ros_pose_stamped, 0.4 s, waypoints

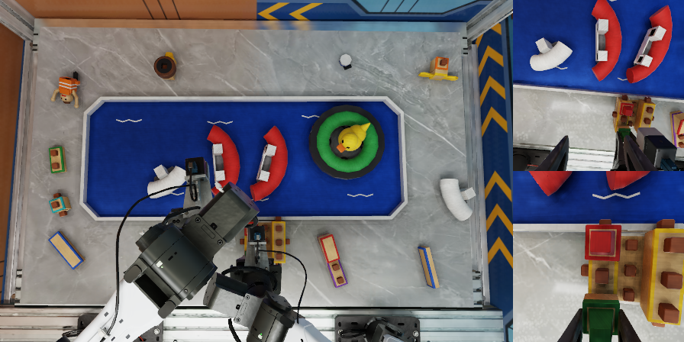R 177 -6 78, 34 10 -93, 2 -99 -10, 30. L 278 74 227, 22 2 -98, 11 -99 0, 53. Camera 301 -10 860, 10 -1 -100, 1 -100 1
right_pose: {position: {x: 0.1774, y: -0.0065, z: 0.0785}, orientation: {x: -0.983, y: -0.003, z: -0.174, w: 0.050}}
right_gripper: {position: 0.0304}
left_pose: {position: {x: 0.2782, y: 0.0736, z: 0.2274}, orientation: {x: -0.992, y: -0.055, z: -0.109, w: 0.005}}
left_gripper: {position: 0.0531}

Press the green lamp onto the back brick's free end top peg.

right_pose: {position: {x: 0.1692, y: -0.0180, z: 0.0600}, orientation: {x: -0.993, y: -0.012, z: -0.115, w: 0.002}}
right_gripper: {position: 0.0000}
left_pose: {position: {x: 0.2783, y: 0.0737, z: 0.2272}, orientation: {x: -0.992, y: -0.055, z: -0.109, w: 0.005}}
left_gripper: {position: 0.0535}
